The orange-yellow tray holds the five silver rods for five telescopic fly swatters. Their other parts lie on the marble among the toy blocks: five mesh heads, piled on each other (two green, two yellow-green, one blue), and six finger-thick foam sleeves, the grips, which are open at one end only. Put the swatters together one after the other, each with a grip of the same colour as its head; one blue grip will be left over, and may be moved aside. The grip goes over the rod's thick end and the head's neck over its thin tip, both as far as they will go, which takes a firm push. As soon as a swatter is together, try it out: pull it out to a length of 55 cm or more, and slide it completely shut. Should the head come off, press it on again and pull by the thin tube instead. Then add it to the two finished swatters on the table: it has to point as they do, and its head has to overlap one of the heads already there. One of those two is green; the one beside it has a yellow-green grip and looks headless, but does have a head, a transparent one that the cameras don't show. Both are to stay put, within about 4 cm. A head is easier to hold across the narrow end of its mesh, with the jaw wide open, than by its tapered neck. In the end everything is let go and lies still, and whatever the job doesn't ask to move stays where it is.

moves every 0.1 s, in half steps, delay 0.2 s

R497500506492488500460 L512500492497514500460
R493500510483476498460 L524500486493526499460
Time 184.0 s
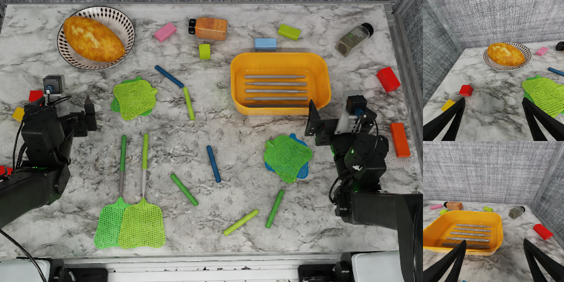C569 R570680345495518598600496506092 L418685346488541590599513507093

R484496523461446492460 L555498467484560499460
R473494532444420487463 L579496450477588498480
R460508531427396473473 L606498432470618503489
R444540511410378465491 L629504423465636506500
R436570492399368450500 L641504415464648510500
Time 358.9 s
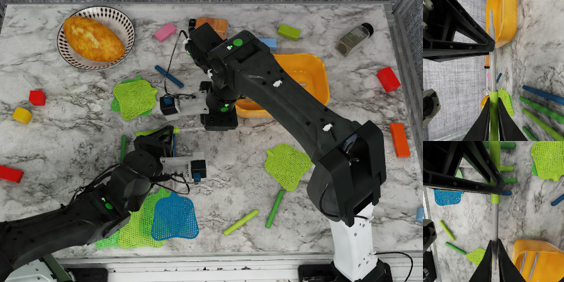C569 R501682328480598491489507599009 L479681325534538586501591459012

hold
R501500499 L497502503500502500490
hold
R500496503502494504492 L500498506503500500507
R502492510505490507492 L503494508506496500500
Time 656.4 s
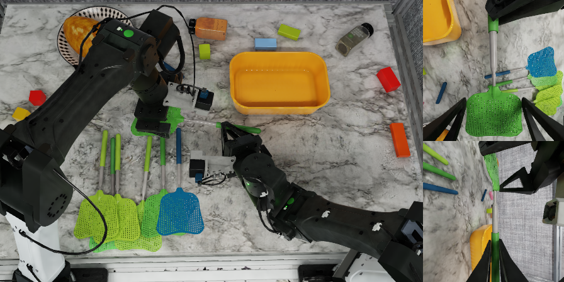C569 R509676328463528588504405532012 L480676331525596491481496402089

L508500500
L508500500
L508500500
L508500500
L507500498
L506500500
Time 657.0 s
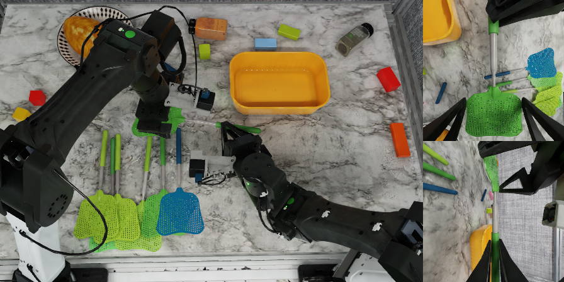C569 R509676328463528588504405532012 L480676331525597492481496402089

L504500498
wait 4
R484496494499492504490 L518496492497504492490
R468490487499484507490 L533492485495508485490
R448486479499476510490 L557484474492512476490
R430480473499468513490 L579478462489514468490
R414474464499460516490 L596472453486518462490
R399468456498454517490 L613466443484520455490
R401466454499452518490 L617464442484520452490
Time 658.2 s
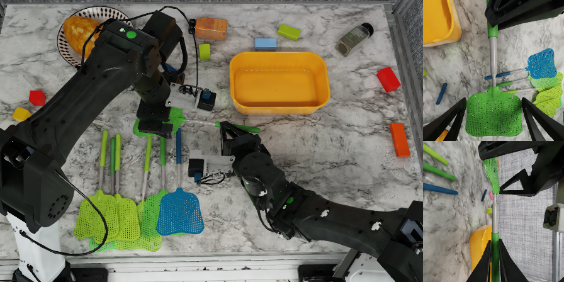C569 R508676328462529588503406533012 L480677330525597491481496402089

R401464454499452521490 L621460443485520451490
R401462454499452521490 L622458444485522448490
R403462454499452521490 L621458446485522448490
R405462455499452521490 L618458446487522450490
R408462455501454523490 L616458449487522450490
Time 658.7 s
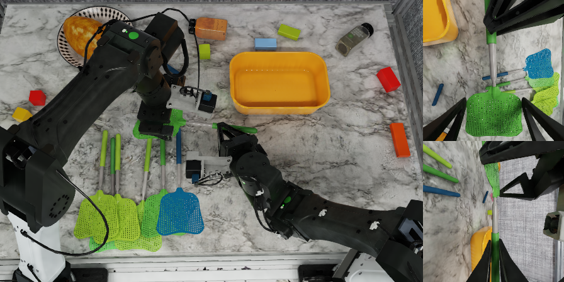C569 R507677328461530587502406534012 L480677329524597489481494402089

R434470471501468517490 L589468466492516462490
R458478486502482513490 L560480482498510473490
R484486496503494508490 L532488497502506486490
R510494507504506504490 L503496511507502498490
R507494507504506504490 L506496508506502497490
R504496504502504504490 L506494505
R500496500 L506496503
R500496500 L504496501
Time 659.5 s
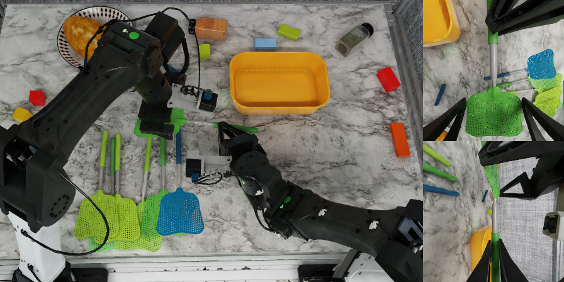C569 R507677328463530588502406533012 L481677331525597491481496402089

L504496501
R499496499 L504496501
R499496499 L504496501
R499496499 L504496501
L504496501
R499496499 L503496500
L503496500
L503496500
L501496499
L503496500
L503496500
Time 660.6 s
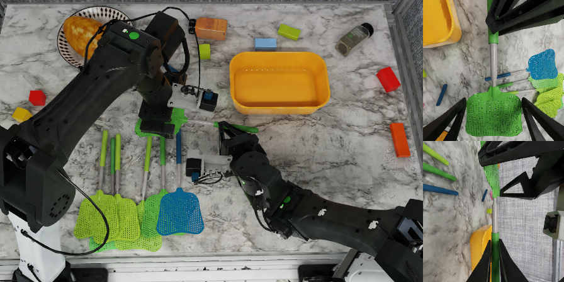C569 R508677329463530588503406533012 L481677331525596492481497402089

L501496499
hold
hold
R497496500
R501498501503500500490 L496498504501512501490
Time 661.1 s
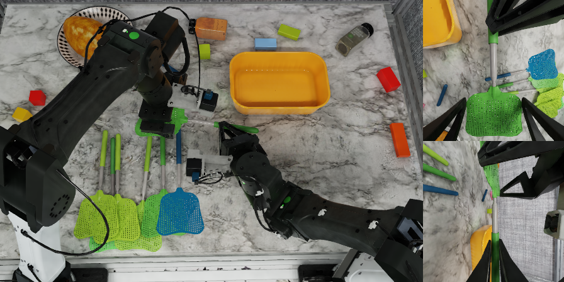C569 R508677328463530588504406533012 L481677331525596492480497402089

R507498504503502500490 L492500509502522504490
R528502502503506497490 L467502515502526507490
R549512497498508493490 L438516516498524511490
R566520488495506490490 L414528513492516514490
R579522486495506487490 L387530518494508519490
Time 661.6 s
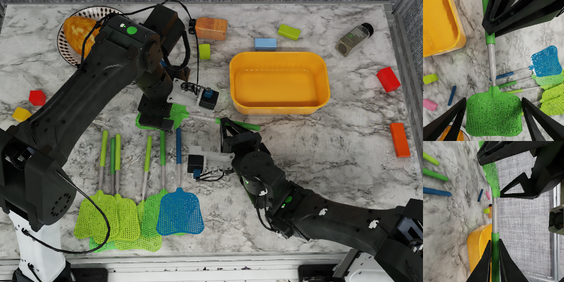C569 R509674329463525590508405530012 L483673332528596493470502405089

R590524485494506486490 L362532525495504523490
R591524484494504486490 L347534524495500526490
R593522482494504486490 L338532522497500527490
R591518481495502487490 L334526520498498528490
R588514481495502490490 L335522519498498528490
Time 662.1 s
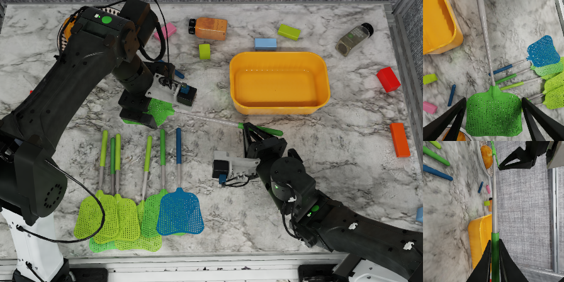C569 R524675326464526590508405531012 L471674336532594489465501406089

R587514480495502490490 L338520516498498528490
R580518481494502492490 L342520512497498530490
R576520483493502493490 L347520509495498528490
R566522485491502495490 L359520505495500528490
R559524486491502495490 L369520504495500528490
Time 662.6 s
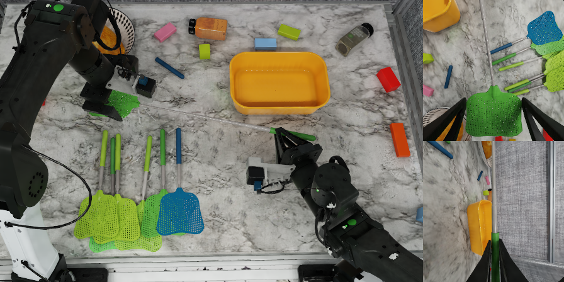C569 R540674323465525590507404529012 L452674340533594490465503406089

R536526487490502496490 L395522498494496527490
R518528489488500495490 L418524495491492527490
R494526492489498498490 L450524486490480523490
R479524494489496498490 L471524481489466517490
R483524495489496498490 L471522481491468519490
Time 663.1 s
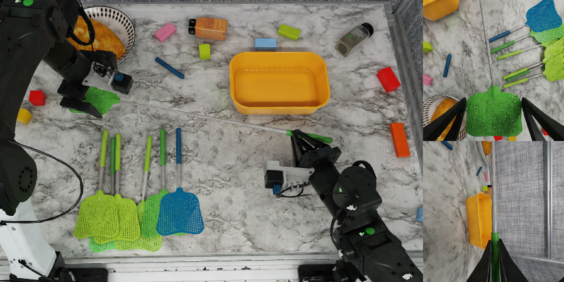C569 R545673322464524590506404528012 L444674341533594491466503406089

R490518496490498499490 L471512490495476514490
R494512497493500499490 L477504495496484510490
R496512496493500499490 L477506495496488510490
R496512496493500499490 L479506494496490510490
R496514496493498499490 L477506492496490510490
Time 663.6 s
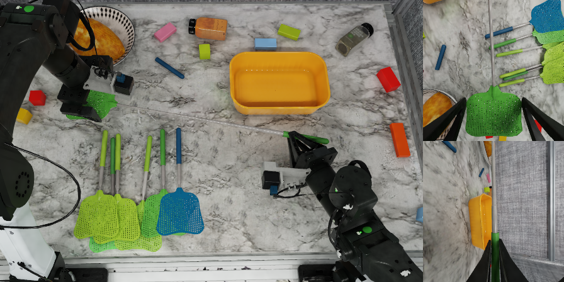C569 R544674322463526590506405529012 L443676340529595493476500403089

R497512497493498499490 L480506492496492510490
R499512499493500499490 L481506496497494509490
R499510499494500497490 L484504499499498507490
R500508500 L487504499
R503506500 L490502499
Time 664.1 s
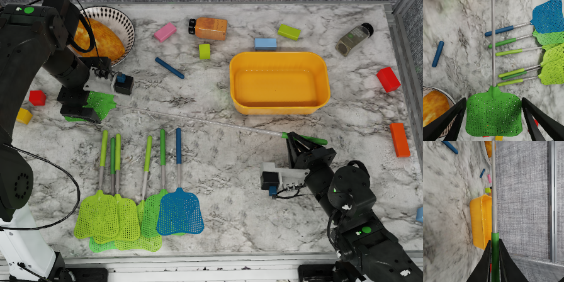C569 R543675322463527589506405531012 L442676339527596492479497402089

R503506500 L492502500
R503506500 L494500500
R504504501 L496500502
R504504501 L496500502
R504504501 L496500502
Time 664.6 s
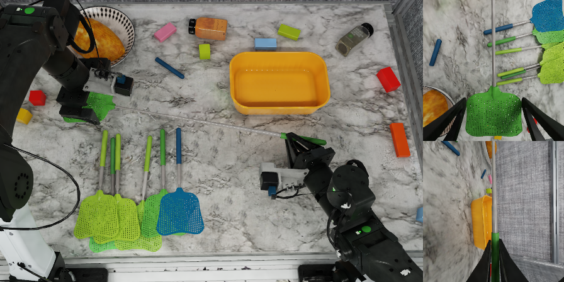C569 R543675322462528588506406532012 L441676338527596491479497402089

R503504500 L496500502
R503504500 L496500502
R503504500 L496500502
R503504500
R503504500
R501504499
hold
R486504501500498500490 L514498499
R473502502 L532498495500500497490
R455496505501496501490 L556496489
R444492508502496504490 L580494484500500489490
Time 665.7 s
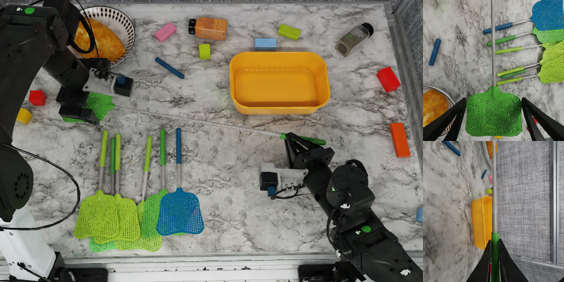C569 R542676321462528588504405532012 L440677339523597492479497402089

R432488508503492506490 L615488476496502480490
R420484507505490507490 L639484468495502473490
R417480507505490507490 L643484466493502472490
R414484507505490507490 L643484464493500472490
R415484506505492507490 L642482465493500472490
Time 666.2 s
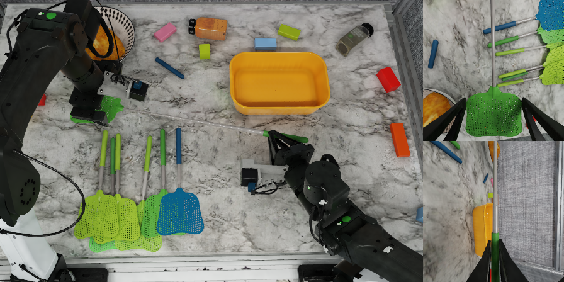C569 R531677324463531588503406534012 L449678337518598493478497402089

R414486507503492508490 L642482465493498472490
R415486506503492508490 L640482466492500473490
R418486506503492508490 L637482467492500473490
R424486506503494508490 L632482470492500473490
R429488505502494507490 L628488471492500473490
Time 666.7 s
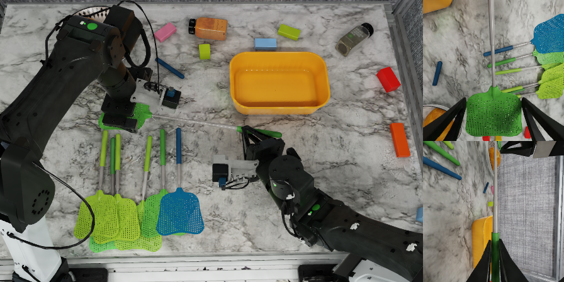C569 R517677327462530587502406533012 L465677334518598494479498402089

R438492502500496508490 L621492473491500475490
R443494502499496507490 L615498473488502475490
R455496496500492508490 L604498471486504474490
R460494490499488510490 L595498468483506471490
R441484475498474514490 L611488453477510460490
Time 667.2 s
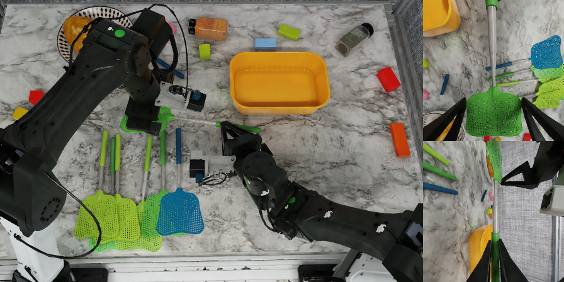C569 R508676328462529588502405532012 L476676332519598496480500402089

R418476462496462519490 L635478440473516447490
R422476463498462517490 L629478443474516449490
R431480466498466517490 L611484451477514454490
R464490483498484511490 L574494473483508471490
R493500499500498506490 L542506493490502485490
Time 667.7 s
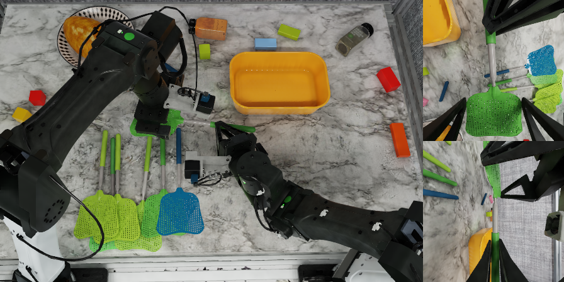C569 R506675328459529587502405532012 L479675330523597494479499402089

R506504503499504504490 L530508497491500489490
R516506506500510503490 L517512502494498495490
R514506505500510503490 L519512504494498495490
R510506504500508503490 L521512501494500495490
R510506504500506503490 L523512499493500493490
R510506504500506503490 L521512501494500495490
R509508503499506501490 L521512501494500495490
R507508501 L523512499493500493490
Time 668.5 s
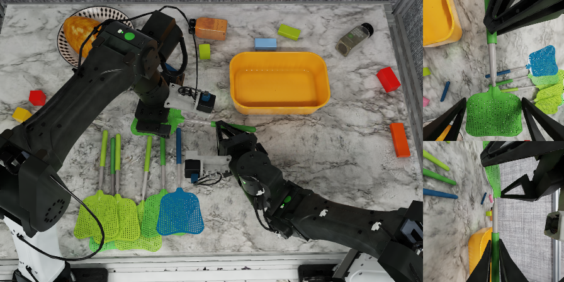C569 R506675328460528587502405532012 L480675330523597494479499402089

R507506501 L520510496494500495490
R506504500 L515506495494500495490
L513502495496500496490
L510502495496500496490
L507500493
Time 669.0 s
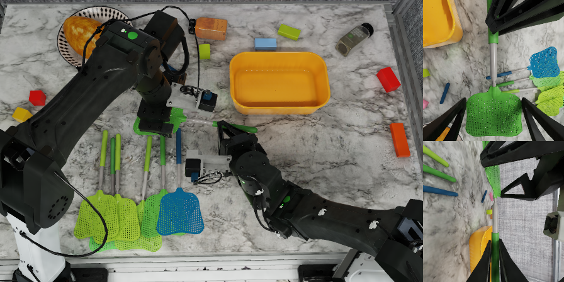C569 R507676329463529588503405532012 L481676331524597493479499402089

R499496499 L504498493
R497496500 L504498493
R496494499 L503498494
R496494499 L503498494
R497496500 L503498494
R497496500 L503498494
R497496500 L503498494
R496496499 L503498494
R497496500 L503498494
R497496500 L503498494
R499494501 L503498494
R499496501 L505500494499500499514
R499496501 L507500495
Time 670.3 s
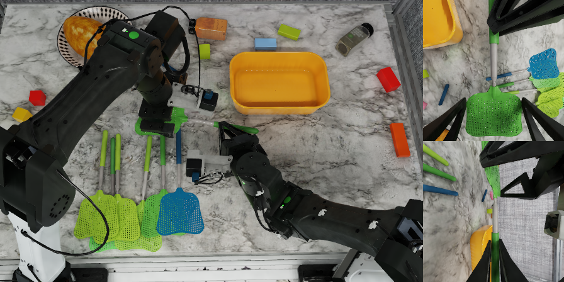C569 R508676328463529588503406533012 L481677331525597493480498402089

R497496500 L517500494
L521500495
L521502501503498506500
R503504500 L521502506505496507500
R503504500 L516506512505496507500
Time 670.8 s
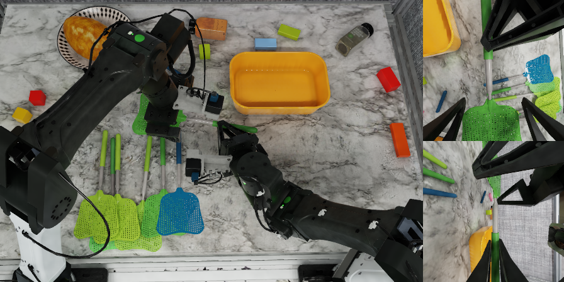C569 R507675328462528588505405532012 L486676328529595489478496403091

R503504500 L508510515506494508500
L495510517505494510500
L491508519506496508500
L488508522506496508500
L488510522506496508500
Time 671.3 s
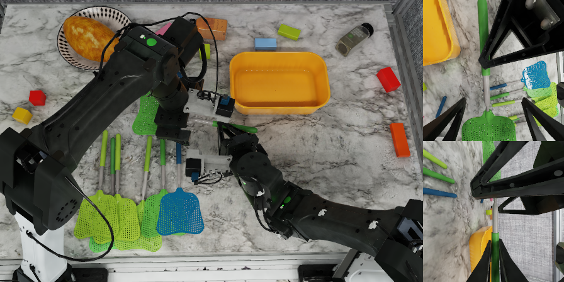C569 R507676328462528588504405532012 L490675327529595489478495403091

L488510522506496508500
L488510522507496510500
L488508519506498508500
L488506516506498508500
L492502512506498505500
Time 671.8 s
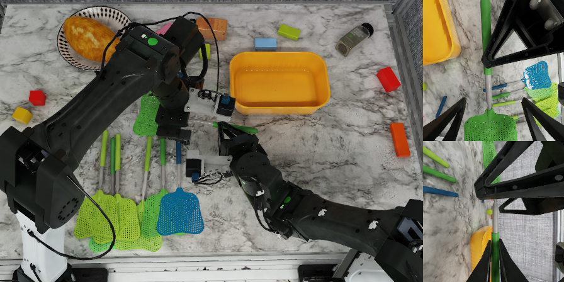C569 R507676328462529588504406533012 L490676328528595490479496402091

L495502506
L497500503
hold
hold
hold
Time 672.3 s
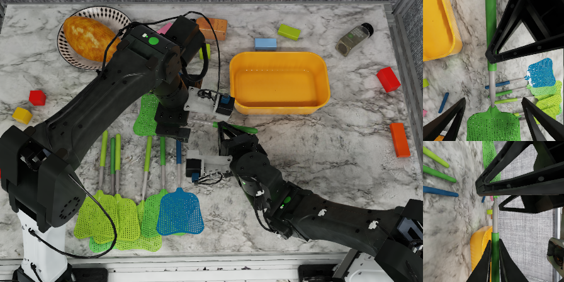C569 R507676328462529588504406533012 L489677329525596492480497402091

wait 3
L511502497499500499460
L521504495499498499460
L527504498499498499460
L532506497499498499460
L530506500500498500460
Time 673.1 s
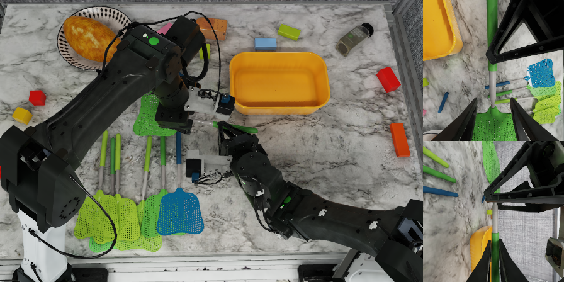C569 R507676328462529588504406533012 L490677329525596492481497402044

L521506501500498500475
L517502499499500499492
L515502498499500499492
L514502497499500499492
L514502497
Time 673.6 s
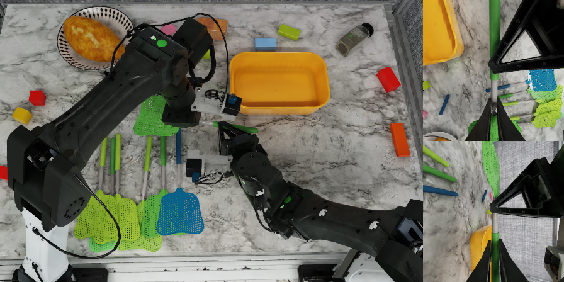C569 R507676328463529588503406533012 L492677329525596493481498402008

L513502495
L513502495
L511504494
R496498499 L508504494
R496498499 L507502495
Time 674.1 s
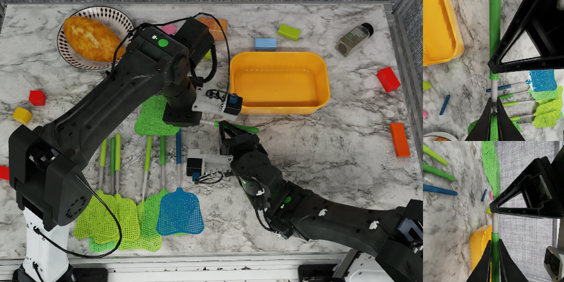C569 R508676329464529589503405533012 L493677329525597493481498402008

R496498499 L507502495
R496496499 L507502495
R496496499 L507500495
R496496499 L507500495
R496494499 L506500497
R496496499 L506500497
R496496499 L506500497
R496494499 L506500497
R496494499 L506500497
R496494499 L506500497
R496494499 L506500497
R496494499 L506498497
R497494500 L504498498
R497494500 L504498498
R497494500502498504520 L504498498
R497494500502498504520 L504498498
R497496500500498503516 L503498497
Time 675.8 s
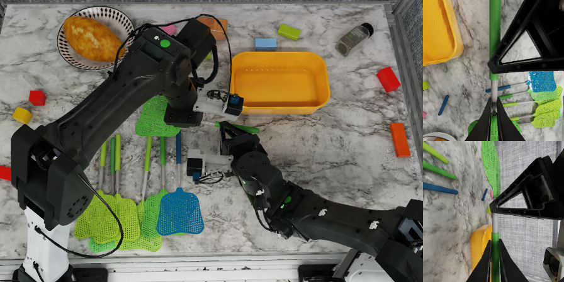C569 R508676329464529588503406533015 L493678329525597492483497402008

R509510503 L481496512
R511514502497504494500 L471498519505496507492
R511514502497506494500 L472500518505498507492
R518510489497504494500 L474500517505498507492
R525508476497504494500 L479500511505500507492
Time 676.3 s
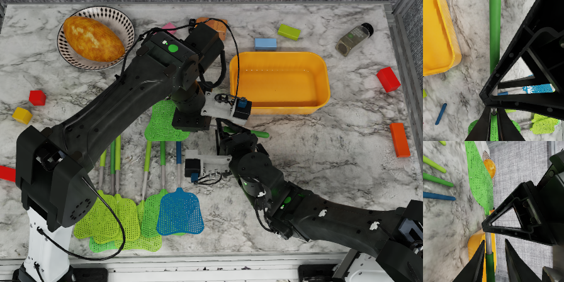C569 R506674328460526588506405531031 L497677327528595490481496402008

R548500449488504495500 L487500505503500506492
R569494428483504495500 L490500502
R612500429459500494500 L484502494501488501492
R643520439435498491500 L477504487501476501492
R664550464407492485500 L452512472501442501492
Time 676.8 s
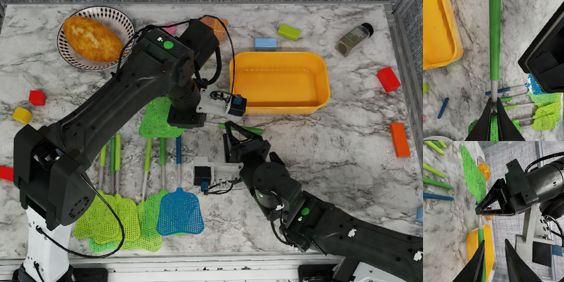C569 R513662319456522587513406531031 L495678328525596492482497402008

R656574473386482482500 L437502468507414498492
R606590471389472484500 L424496467513388495492
R558602453396462491500 L421494476517374494492
R500598435423460497500 L421504482517366494492
R486570438448470501500 L420512480513360495492
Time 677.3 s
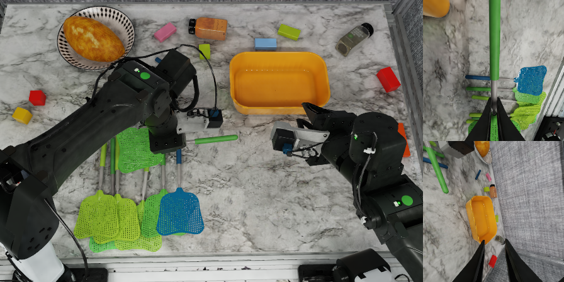C569 R547659325463557574515425565031 L478684316519598499528494404008

R484542447469478501500 L416518479513358495492
R489526462480486501500 L413518476511356497492
R493520475484490499500 L419524479511366497492
R495518479487494499500 L427530482511376497492
R498516485487496499500 L449544491510402495492
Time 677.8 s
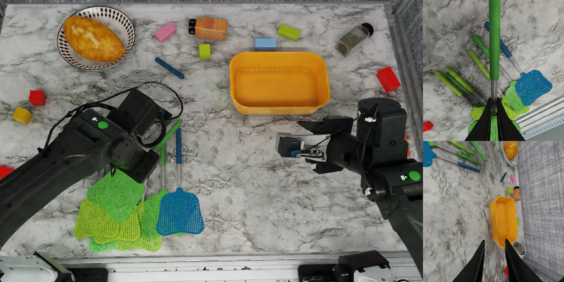C569 R545666320455568558507438578031 L460689306509599514589499454008

R500514489490498499500 L467554500511424494492
R500510494493498499500 L486546512513450495492
R500506497 L498534517513466495492
L504518520513478495492
L502512515511486497492
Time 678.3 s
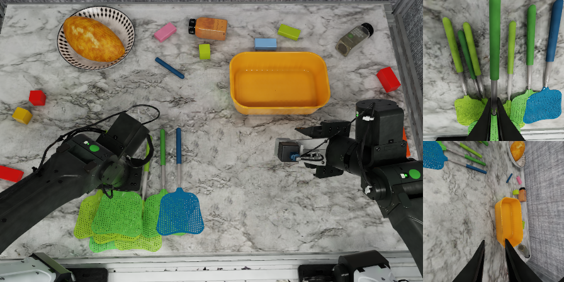C569 R545668317454572553504443582031 L453698303501598517600499494008

L499508510507490498492
L499506507506494500492
L497506506506494500492
L496506504506494500492
L497506503504496501492
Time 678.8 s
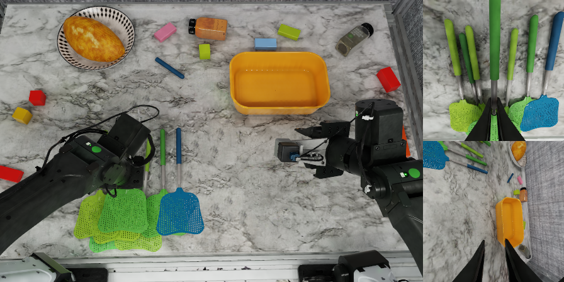C569 R545668317454572552504443582031 L454699305502598520600498498008

hold
hold
hold
hold
hold
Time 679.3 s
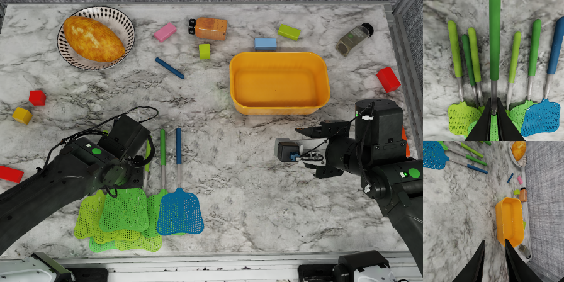C569 R545668317454572552504443582031 L453700305501598522600498501008

hold
L500510497
L501522499496500499492
L501520499
L504522501
L506522500
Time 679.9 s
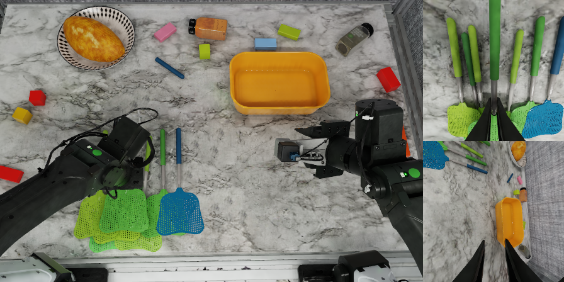C569 R545668318454572553504443582031 L453702305501598521600499501008

L506522500496500499492
L507522498
L507520501
L507514501
L506514500
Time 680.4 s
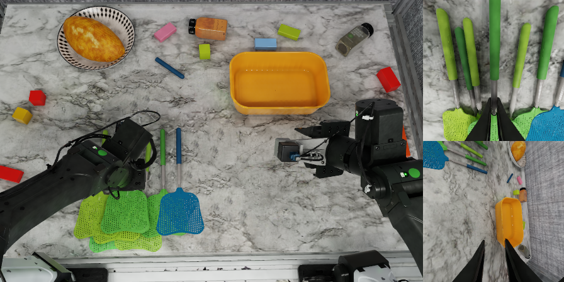C569 R545668318454572553504443582031 L453706305500598520600500501008

L507514498
L506514497
L506512497
L504508498
L503508497
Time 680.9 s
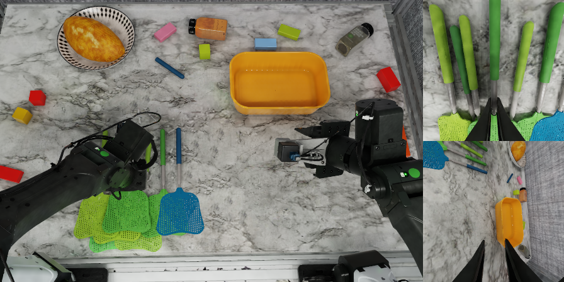C569 R545668318454572553504443582031 L453707305500598520600499501008

L503506497
L504506496
L504506496
L503504497
L503502497
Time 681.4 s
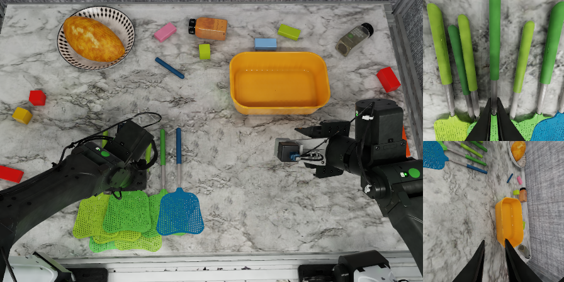C569 R545668318454572553504443582031 L453708305500598520600499501008

hold
hold
hold
hold
hold
